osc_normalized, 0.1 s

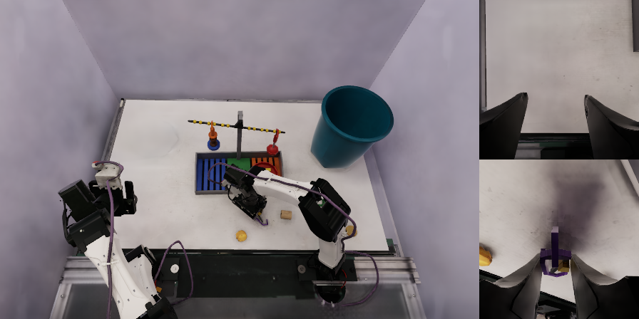R 195 -64 21, -2 0 -100, 76 -65 -1, 29. L 186 365 202, 76 -1 -65, 0 -100 1, 63. Camera -116 20 987, 49 -2 -87, 0 -100 2

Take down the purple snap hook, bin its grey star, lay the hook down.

[-0.001, -0.004, 0.001, 0.000, 0.004, 0.001, 1.00, 0.000, 0.000, 0.000, 0.000, 0.000, 0.000, -0.52]
